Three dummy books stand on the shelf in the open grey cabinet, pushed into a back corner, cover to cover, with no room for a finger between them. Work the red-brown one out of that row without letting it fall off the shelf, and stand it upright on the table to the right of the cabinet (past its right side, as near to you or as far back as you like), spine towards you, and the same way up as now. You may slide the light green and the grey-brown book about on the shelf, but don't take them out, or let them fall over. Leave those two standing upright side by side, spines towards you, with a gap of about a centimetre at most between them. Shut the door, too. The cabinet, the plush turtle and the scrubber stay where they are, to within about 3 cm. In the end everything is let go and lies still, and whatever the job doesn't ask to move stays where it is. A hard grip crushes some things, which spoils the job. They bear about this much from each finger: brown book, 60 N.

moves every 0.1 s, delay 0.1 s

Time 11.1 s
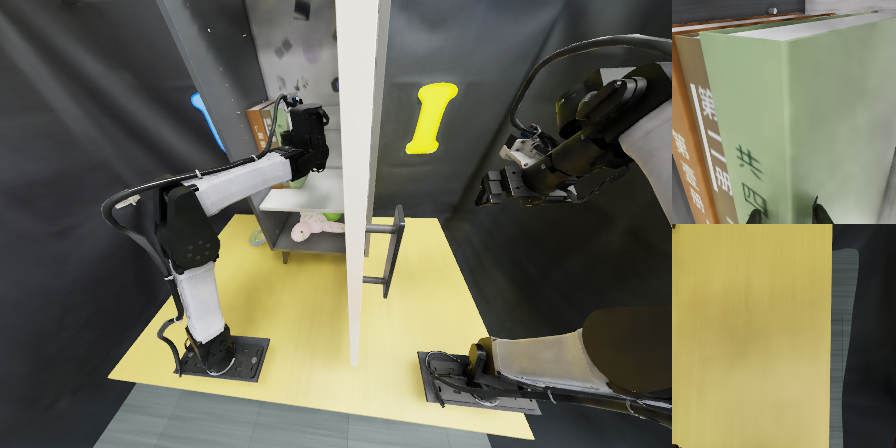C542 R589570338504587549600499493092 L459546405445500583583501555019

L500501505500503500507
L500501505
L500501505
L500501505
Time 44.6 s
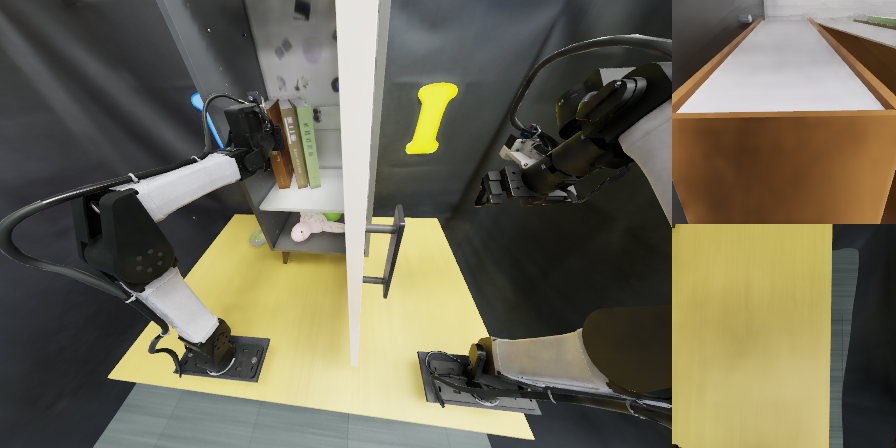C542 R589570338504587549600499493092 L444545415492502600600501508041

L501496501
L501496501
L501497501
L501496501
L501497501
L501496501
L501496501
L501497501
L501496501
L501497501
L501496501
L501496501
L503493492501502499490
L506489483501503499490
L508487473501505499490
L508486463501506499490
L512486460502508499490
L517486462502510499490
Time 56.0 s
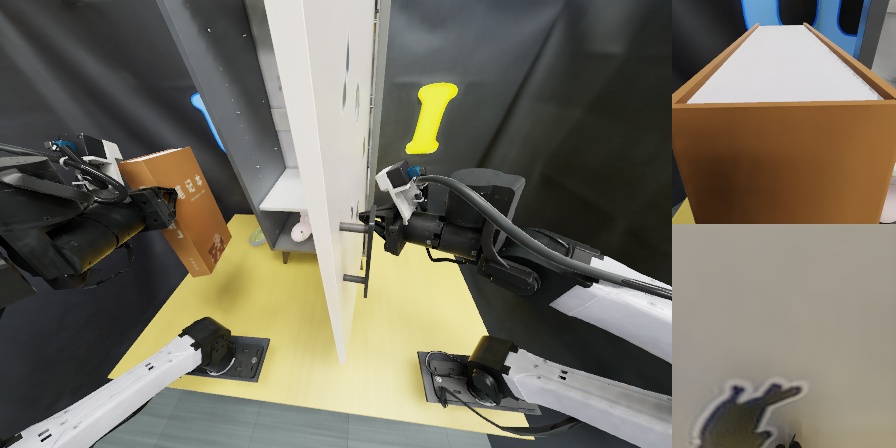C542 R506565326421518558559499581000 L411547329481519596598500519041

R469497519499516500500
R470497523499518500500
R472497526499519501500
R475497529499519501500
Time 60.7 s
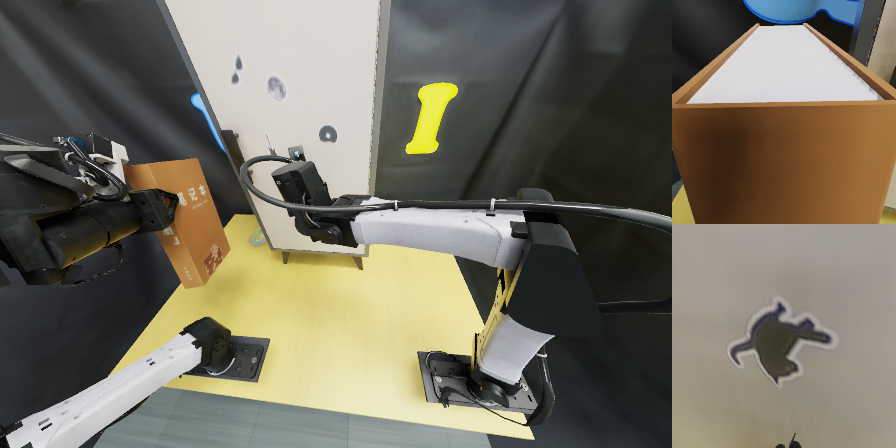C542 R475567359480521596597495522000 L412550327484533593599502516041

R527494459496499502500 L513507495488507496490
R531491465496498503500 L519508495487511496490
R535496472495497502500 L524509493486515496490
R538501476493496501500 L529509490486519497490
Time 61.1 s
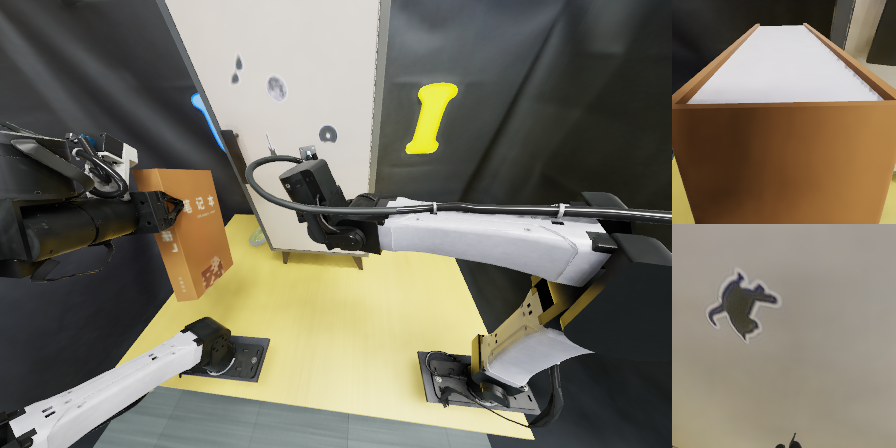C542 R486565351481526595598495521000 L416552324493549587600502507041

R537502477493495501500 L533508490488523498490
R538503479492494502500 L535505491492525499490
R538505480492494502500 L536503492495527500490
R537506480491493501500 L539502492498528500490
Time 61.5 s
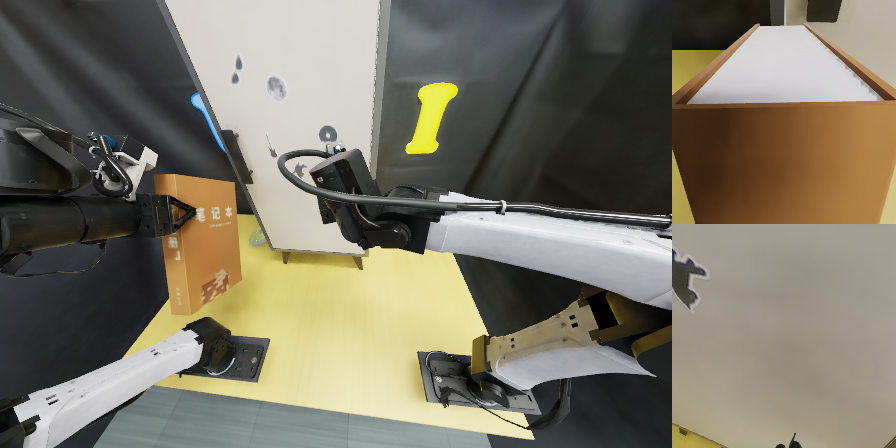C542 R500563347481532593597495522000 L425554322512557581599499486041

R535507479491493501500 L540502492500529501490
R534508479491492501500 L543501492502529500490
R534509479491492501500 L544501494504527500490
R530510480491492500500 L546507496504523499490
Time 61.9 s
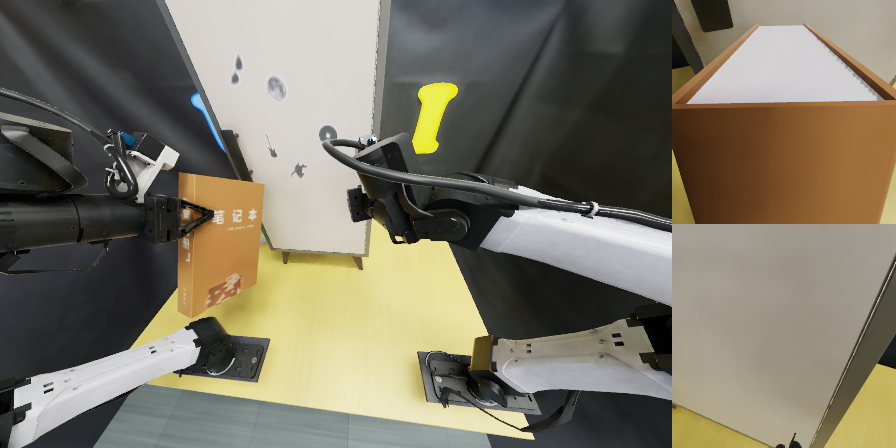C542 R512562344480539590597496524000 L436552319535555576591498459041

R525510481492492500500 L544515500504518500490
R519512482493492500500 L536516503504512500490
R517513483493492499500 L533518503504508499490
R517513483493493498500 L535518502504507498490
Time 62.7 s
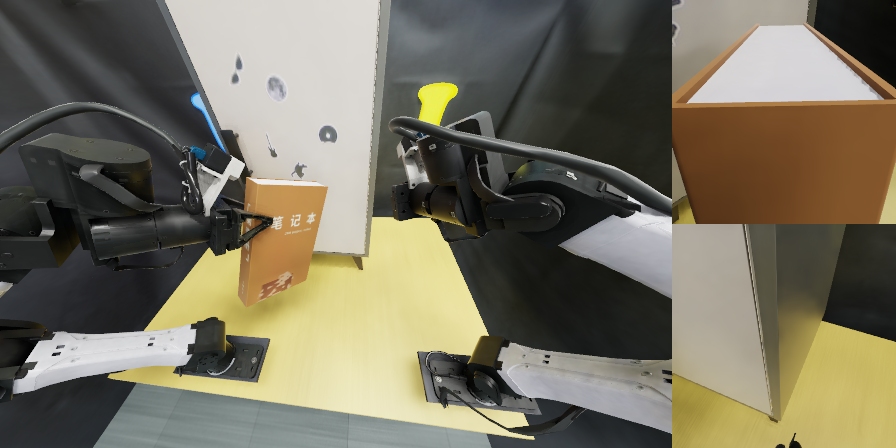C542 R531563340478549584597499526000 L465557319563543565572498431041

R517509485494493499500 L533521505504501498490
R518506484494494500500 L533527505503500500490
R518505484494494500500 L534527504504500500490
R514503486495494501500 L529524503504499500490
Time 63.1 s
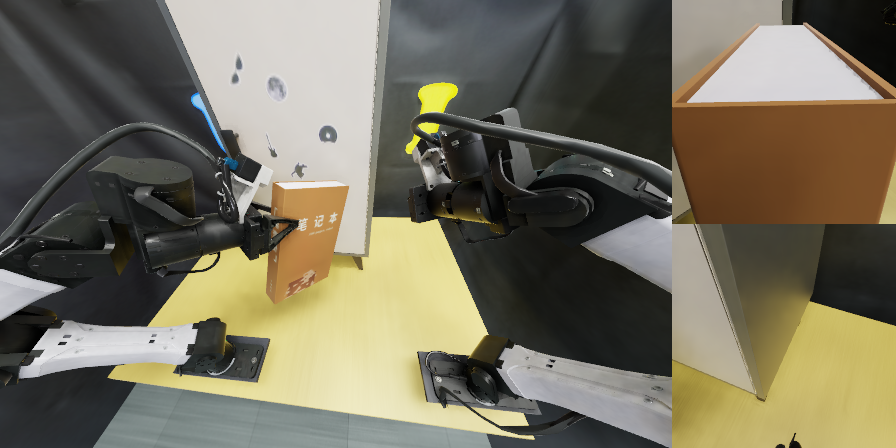C542 R540566338481557580597498524000 L478561320567536565570498428041

R514499486496494502500 L528525503504499500490
R516498485496494501500 L530525504504498499490
R514498485496493501500 L526524503504499499490
R515498486496494502500 L526526502504499500490
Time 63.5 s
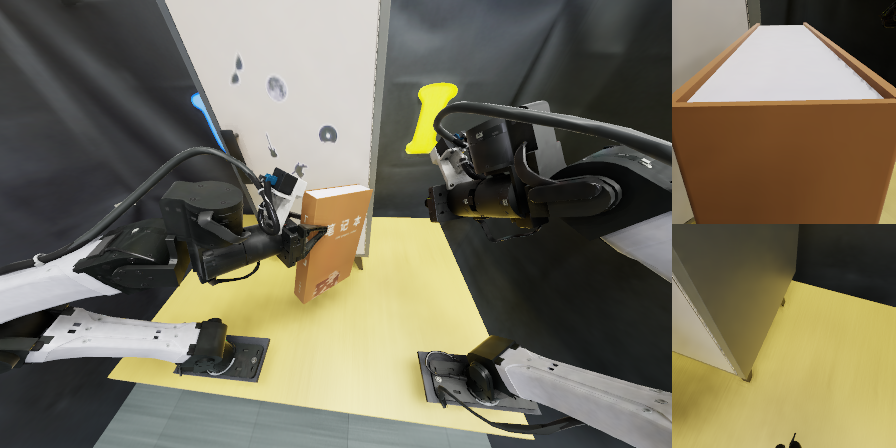C542 R550566337484562577598499521000 L491567321569531565569498428041

R517500487495494502500 L528527502504498500490
R510500488496494502500 L523524502504499501490
R510499488496494501500 L522528503504497502490
R513501488495495501500 L524528504505496500490
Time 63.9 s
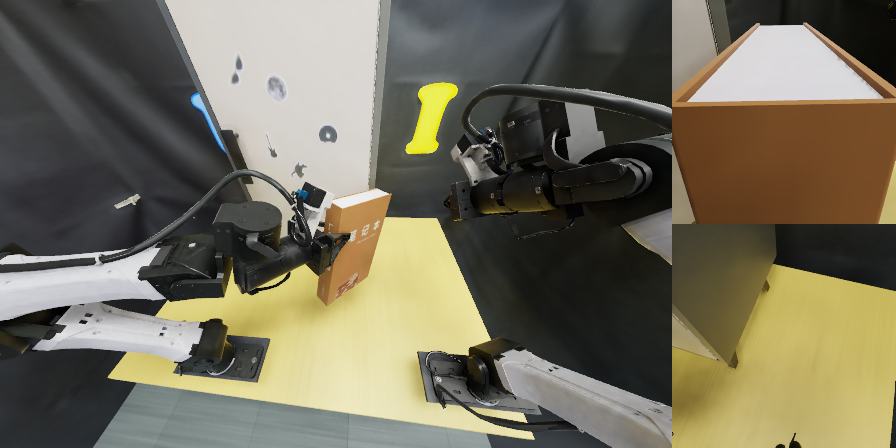C542 R559566335487566574598500518000 L501572321570526567570497428041

R510502491496495501500 L519524503505497500490
R510503493496495501500 L518531504505495503490
R514504493494496501500 L520530506506494501490
R509503494496496501500 L515525505505495502490
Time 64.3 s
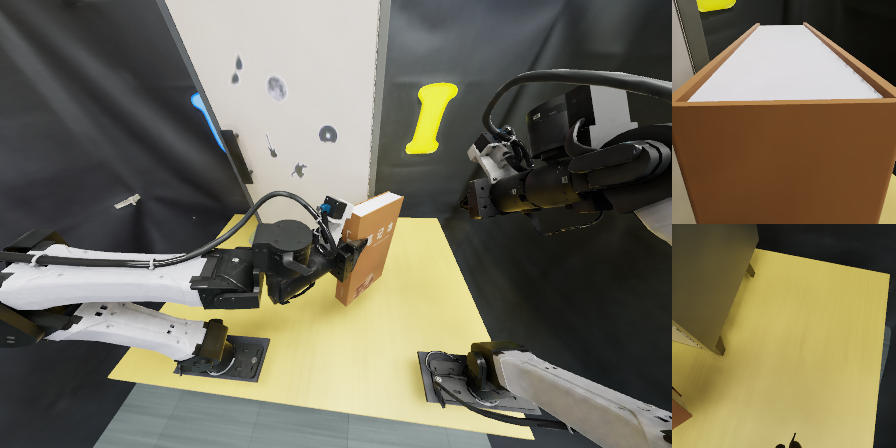C542 R568567334491572569599500512000 L511577322569519570572495431041

R509502495496496501500 L514532507505493504490
R512502493495497501500 L517531508506491501490
R510502494496497501500 L514527506505492502490
R514503496495498501500 L510531507504492505490
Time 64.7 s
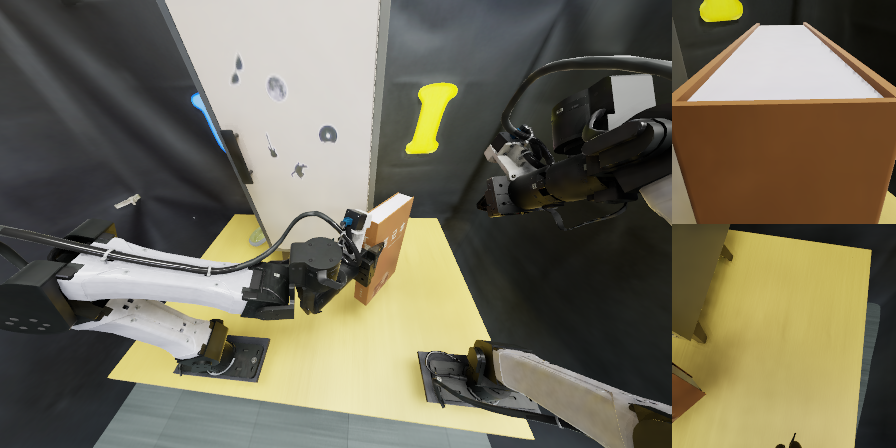C542 R577568334496576565600500507000 L520586324564516575576497435041

R520503495493500501500 L510523508505492502490
R528504497492502501500 L514522509505492500490
R518503498495499501500 L510518506504493502490
R518503498495499501500 L511514507505493501490
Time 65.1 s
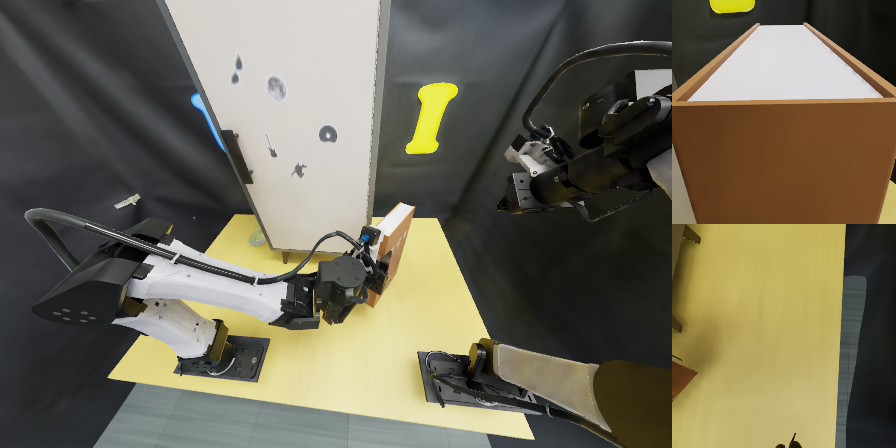C542 R589569333501582557600500497000 L524596326559515580581500441041

R521503497494501501500 L514508508505491497490
R528503498492503500500 L517511509506490498490
R519504499494501500500 L510512507504492500490
R506503499497498500500 L511517509505489501490
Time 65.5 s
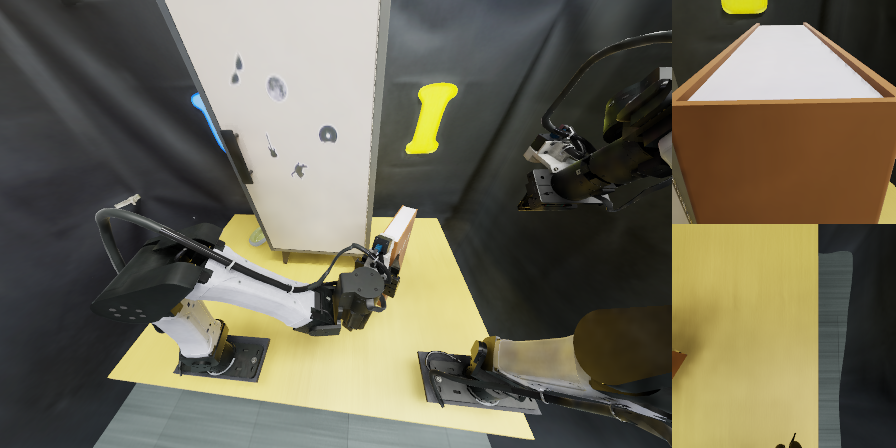C542 R599570333505587549599500490000 L530601328553510584585500447041

R496501497499496500500 L515519511506487499490
R492499497500496500500 L514518509505488500490
R492500498500496501500 L511526509505487502490
R492501498500497501500 L511525511505485500490
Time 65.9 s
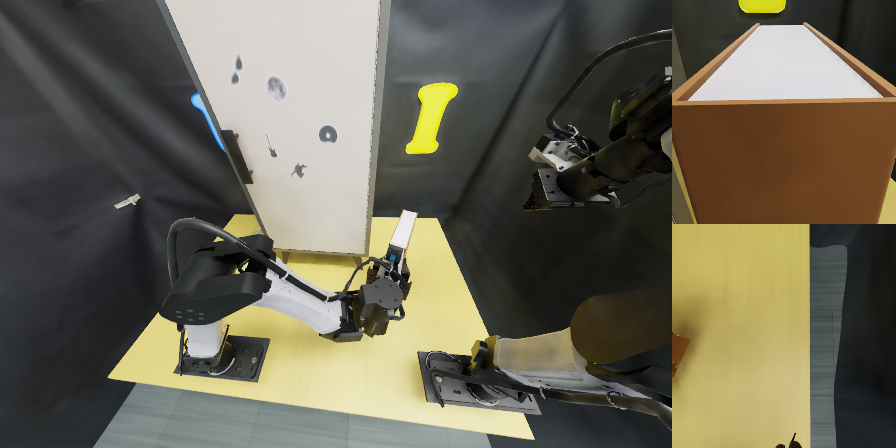C542 R600570333506587549600499491000 L536609331543505590590499457041

R492501498500497501500 L511521510505487501490
R492501498500497501500 L508525508504487503490
R493501498 L506522507504487502490
R494501499 L507520506504488502490
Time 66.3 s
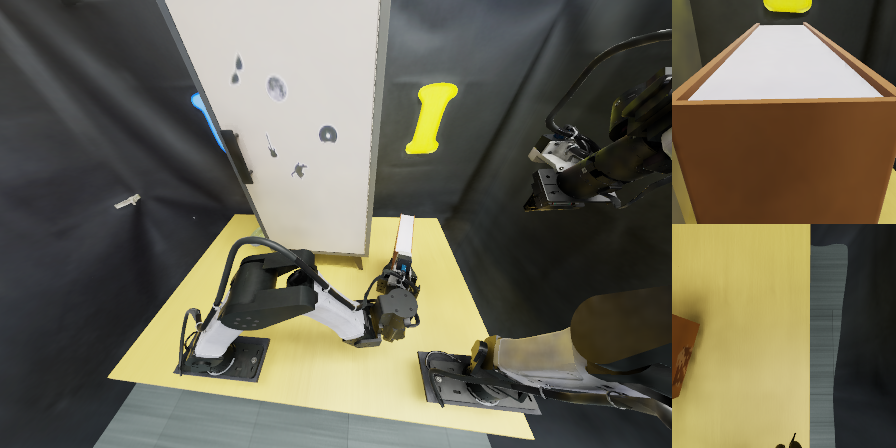C542 R600570333506587548600498491000 L541617334530500595595498470041

R495501499 L504518505503491503490
R495501499 L500515503502494504490
R496502499 L498512502502497503490
R497502500 L498510501501498503490
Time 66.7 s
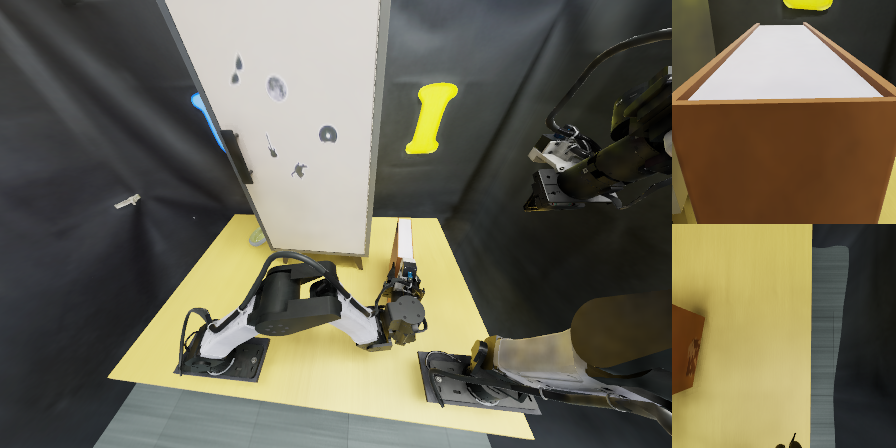C542 R599570332505587549600499492000 L542623335523498597597498477041

R498502500 L499509500501499504490
L500509500501500503490
L500509500
L500509500
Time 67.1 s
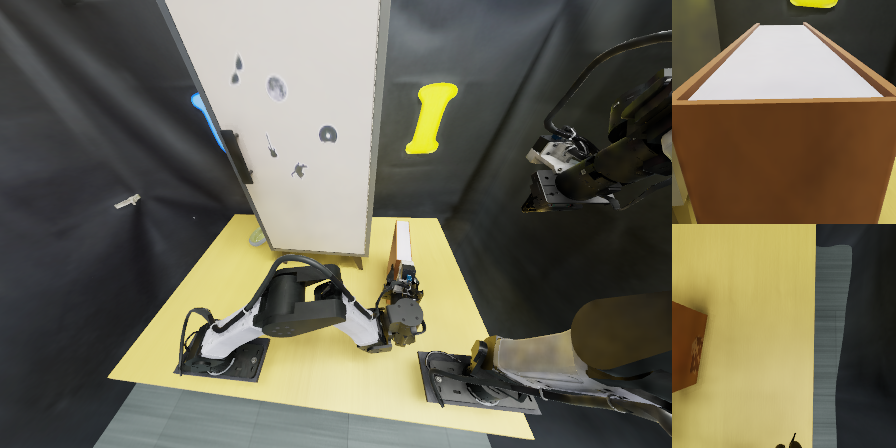C542 R599570332504587549600499493000 L542626335522498598598499478041

L500508500501501503490
L501507500
L501505500
L501503500
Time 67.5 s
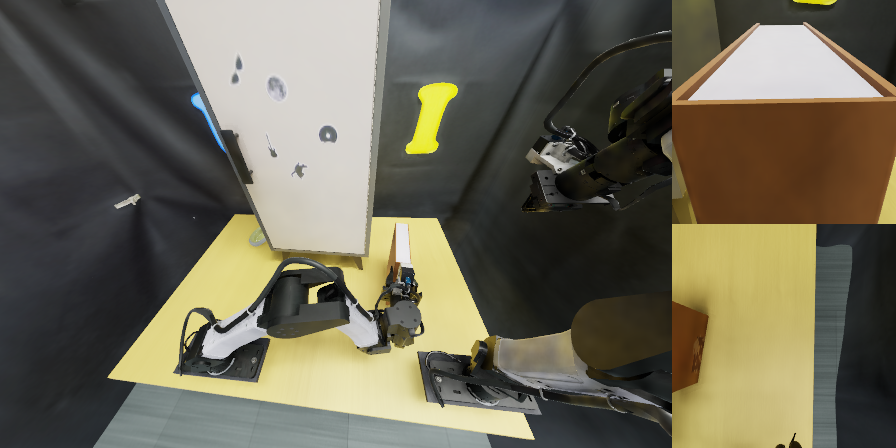C542 R599570332504587549600499493000 L542628335522498598598499478041

hold
hold
hold
hold
L501501500500501502536
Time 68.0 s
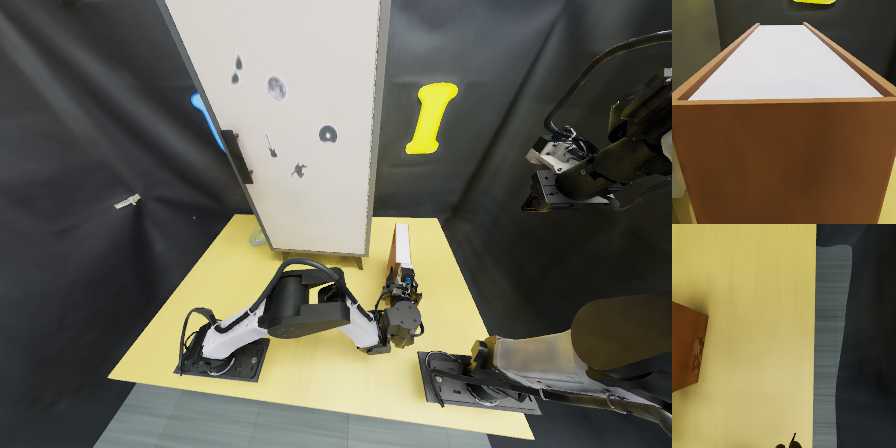C542 R599570332504587549600499493000 L542628335522498598598500478041

L500501500500501502536
L499502500500500501521
L499502500
L499502500
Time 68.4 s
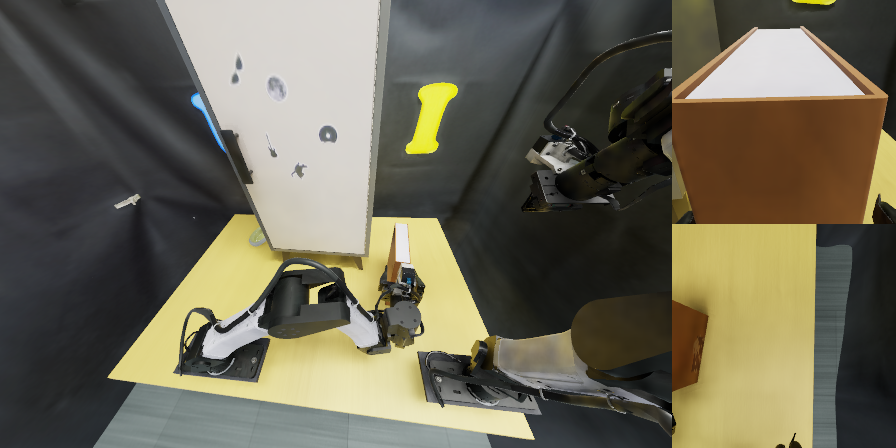C542 R599570332504587549600499493000 L542628335522498598598500478075

L499502500
L496502488
L493502477
L490502467
L486502464
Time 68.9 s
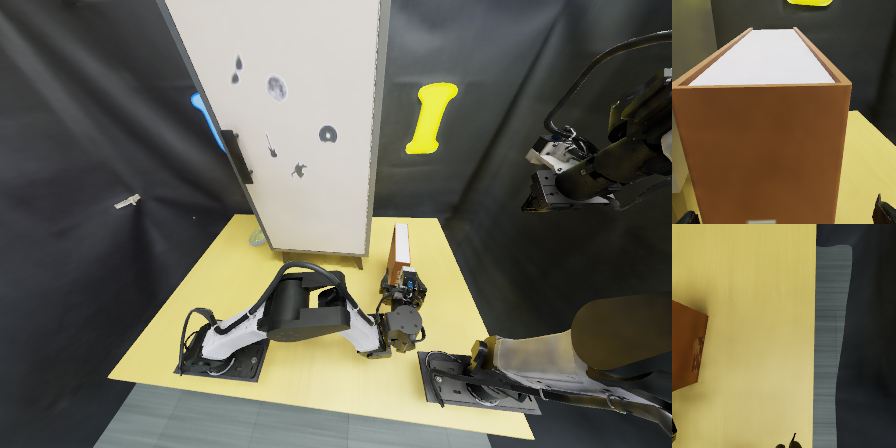C542 R599570332504587549600499493000 L543628331524497597597500476075

L481495469
L479489476500497501500
L480484483500497500500
L478472482500497499500
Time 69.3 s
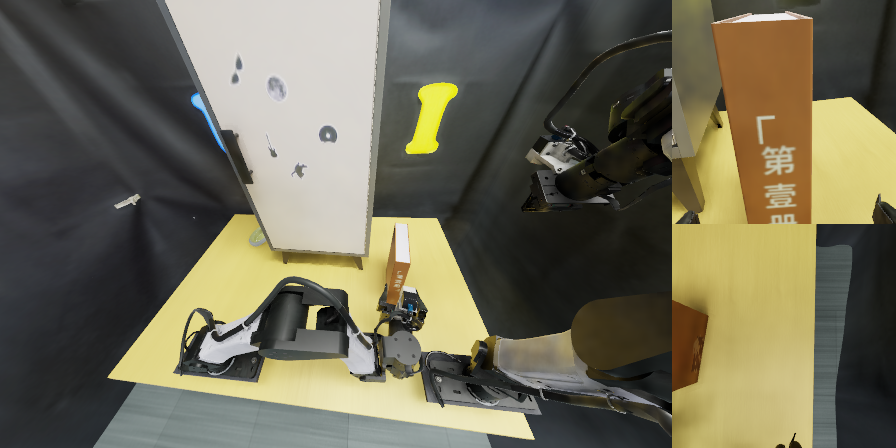C542 R599570332504587549600499493000 L539630319525498597597503475075

L474466479500497498500
L479472484499498498500
L486481492
L491489499
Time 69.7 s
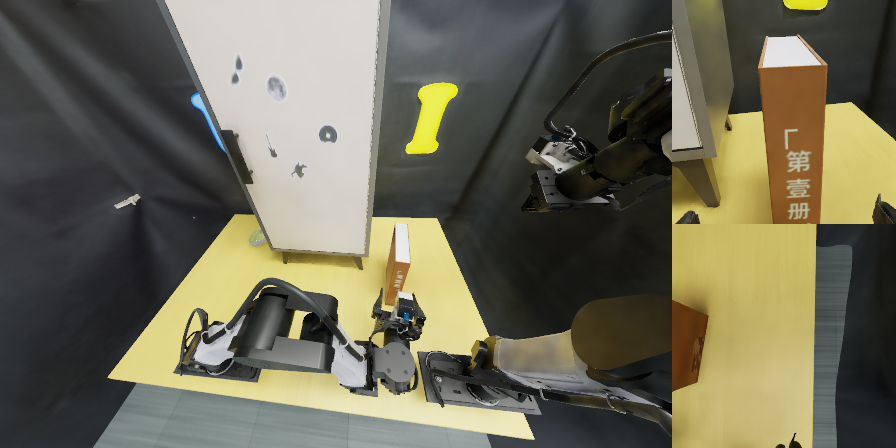C542 R599570332504587549600499493000 L534623313525498597597504475075

L492493502500498497500
L493493502500498498500
L494496502
L495498502
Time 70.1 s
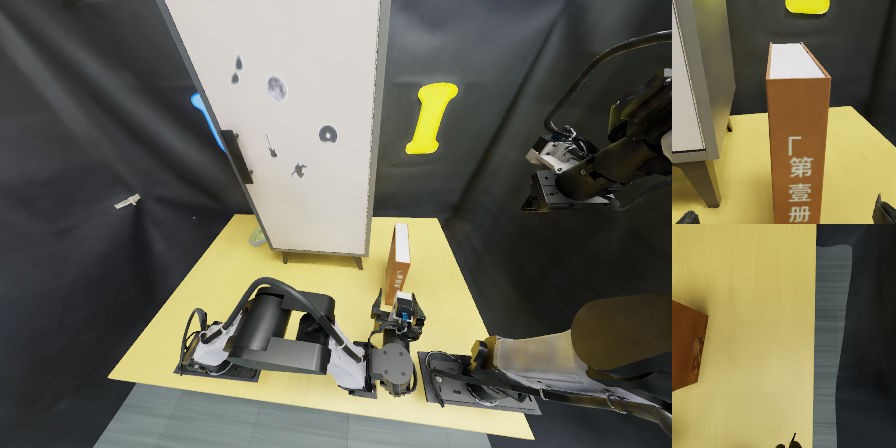C542 R599570332504587549600499493000 L533622313524497597597501476075

L497496501
L499495501
L500495501
L500497501
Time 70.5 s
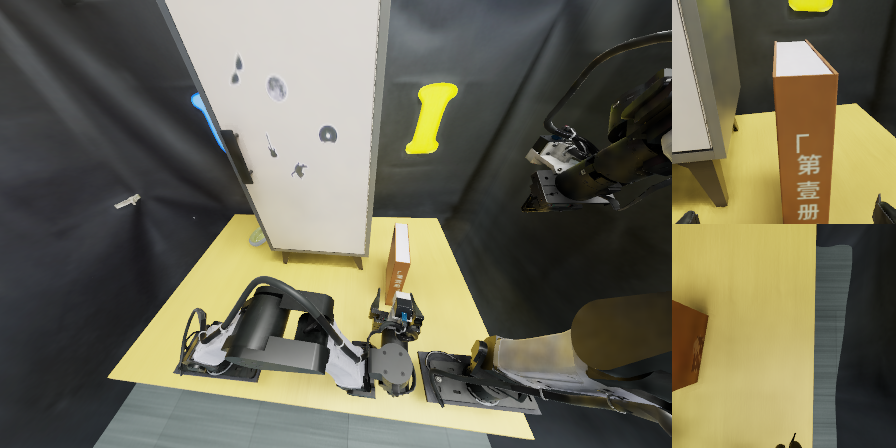C542 R599570332504587549600499493000 L532621313523497597597502477075

hold
hold
hold
hold
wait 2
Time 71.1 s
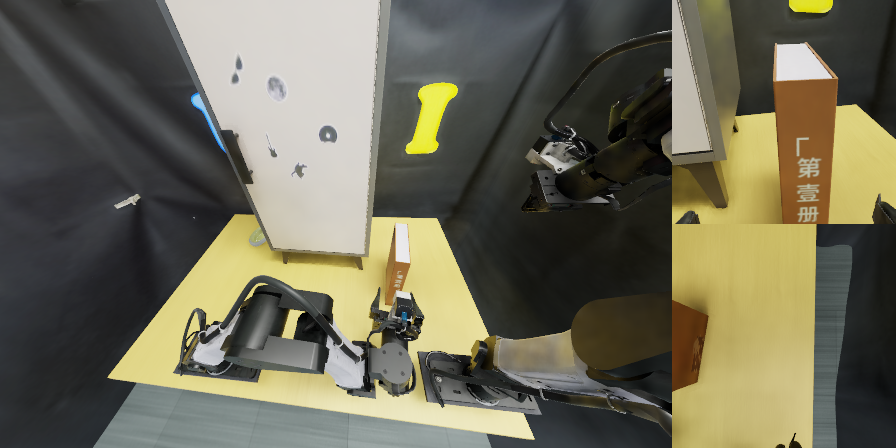C542 R599570332504587549600499493000 L532621313523497597597502477075

hold
hold
hold
hold
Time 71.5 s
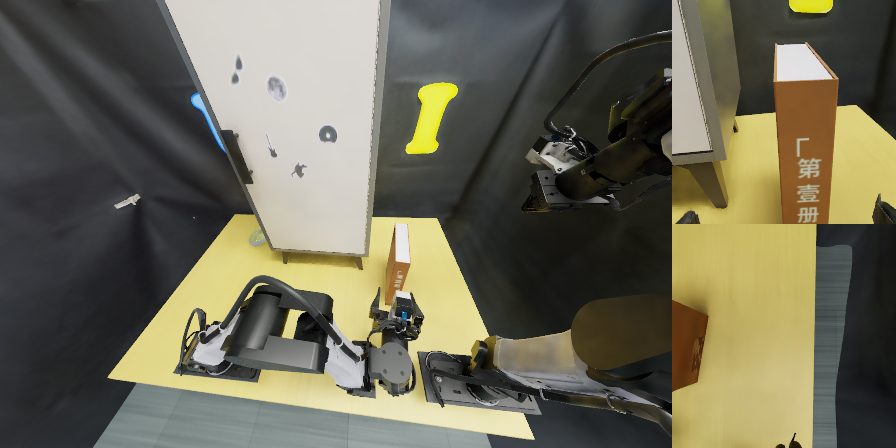C542 R599570332504587549600499493000 L532621313523497597597502477075

hold
hold
hold
hold
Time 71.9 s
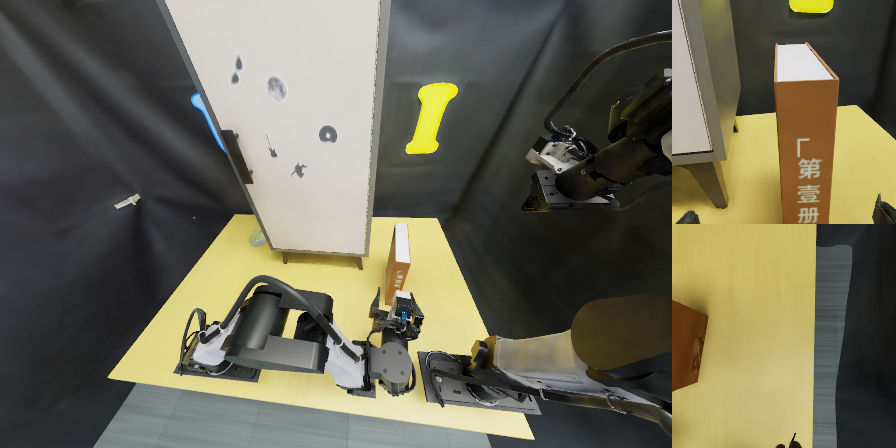C542 R599570332504587549600499493000 L532621313523497597597502477075

done
